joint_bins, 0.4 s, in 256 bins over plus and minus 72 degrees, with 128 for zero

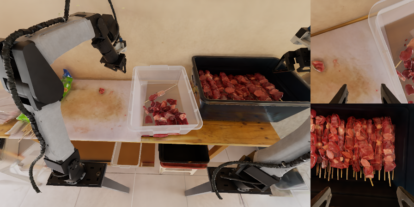R joints -37 99 109 -78 -17 -36, 336 -498 272, 46 2 -89, 5 -100 0, 93. L joints -15 114 111 -69 2 2, 434 193 190, 29 -11 -95, -30 -95 1, 47. Camera -75 -7 562, 62 3 -78, 4 -100 -1

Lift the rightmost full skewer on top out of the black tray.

118 150 128 143 123 116 165 150 124 101 151 128 127 166
